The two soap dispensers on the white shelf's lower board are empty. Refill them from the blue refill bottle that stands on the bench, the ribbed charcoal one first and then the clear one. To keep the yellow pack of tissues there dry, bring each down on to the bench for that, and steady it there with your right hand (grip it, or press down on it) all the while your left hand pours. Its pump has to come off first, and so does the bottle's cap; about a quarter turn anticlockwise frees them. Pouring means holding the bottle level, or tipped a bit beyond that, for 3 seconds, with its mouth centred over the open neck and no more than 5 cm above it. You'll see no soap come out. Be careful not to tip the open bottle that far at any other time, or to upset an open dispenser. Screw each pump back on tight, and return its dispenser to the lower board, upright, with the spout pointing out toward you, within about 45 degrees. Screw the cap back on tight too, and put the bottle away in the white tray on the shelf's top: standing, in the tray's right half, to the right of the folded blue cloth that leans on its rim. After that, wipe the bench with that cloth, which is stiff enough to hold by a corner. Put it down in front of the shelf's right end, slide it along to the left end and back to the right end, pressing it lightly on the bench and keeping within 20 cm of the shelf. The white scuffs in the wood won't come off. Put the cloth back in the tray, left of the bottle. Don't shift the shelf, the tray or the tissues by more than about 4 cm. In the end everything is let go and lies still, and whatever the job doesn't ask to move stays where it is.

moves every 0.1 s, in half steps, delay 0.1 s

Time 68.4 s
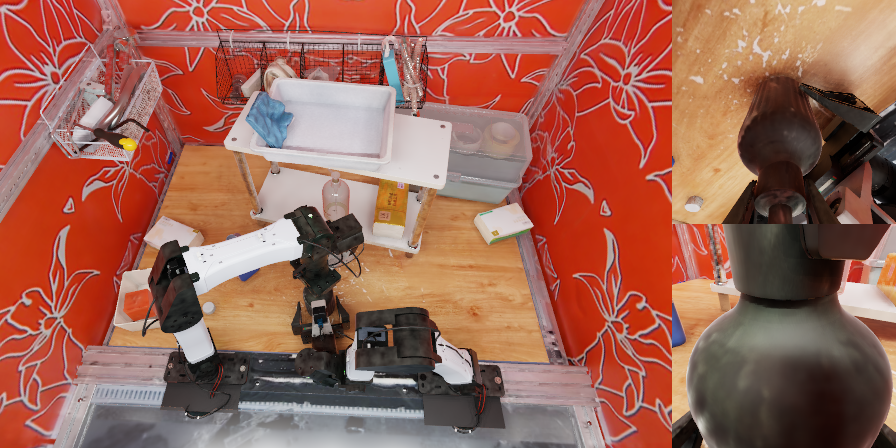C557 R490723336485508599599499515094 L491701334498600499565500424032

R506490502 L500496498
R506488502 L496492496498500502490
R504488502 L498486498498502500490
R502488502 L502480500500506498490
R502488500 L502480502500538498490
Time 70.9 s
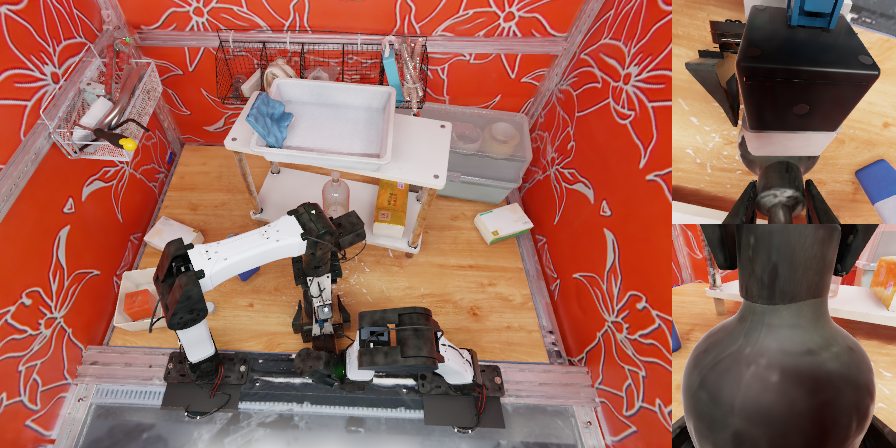C557 R491722337487507599599499513094 L491701336496600499402496480032

R500500500500500500460 L498498500500504496514
R500500500500500500460 L500498500500504496513
R500500500500500500460 L500498500498502498512
R502500502500500500460 L498498496
R502500502500500500460 L498496496
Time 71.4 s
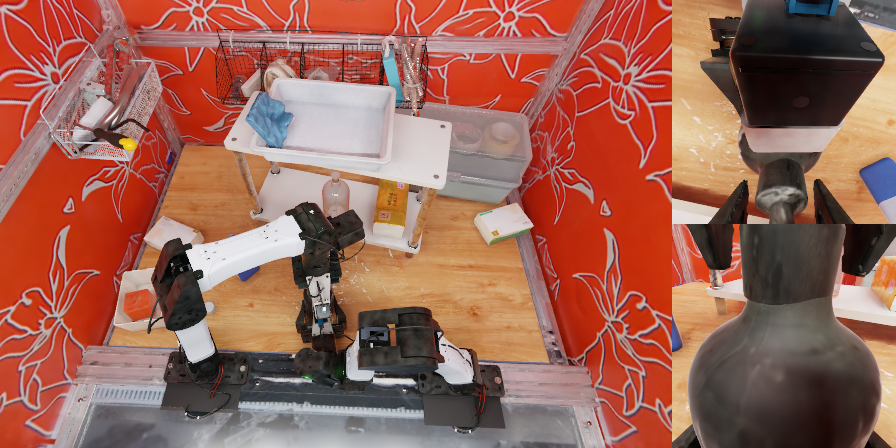C557 R490722337487507599599499513075 L491701336497600500402497482043

R502500500500500500460 L498496494
L490482490
L479466485496500504500
L483436489500496498500
L494414494502492492500
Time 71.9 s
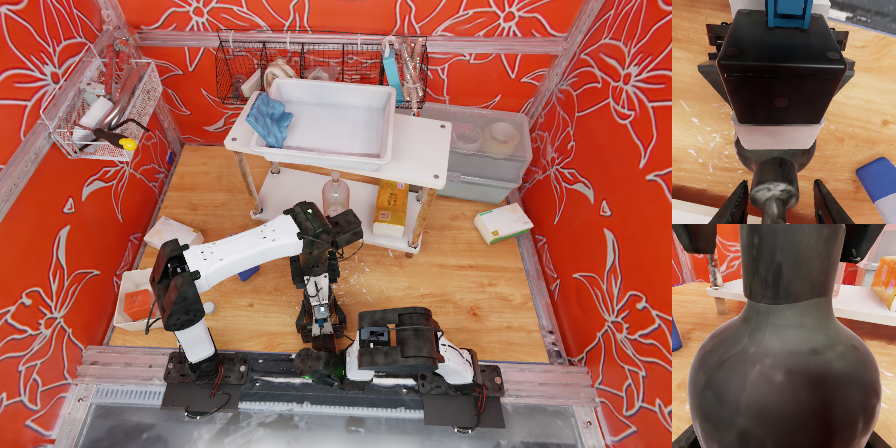C557 R490722337487507599599499513075 L490699335497600499402497483043

L494410500503474486500
L486420503501458482500
R500500500 L462444504497434484500
R498500500500498498490 L446460504493416482500
R494490508500496494490 L432474505489404482500
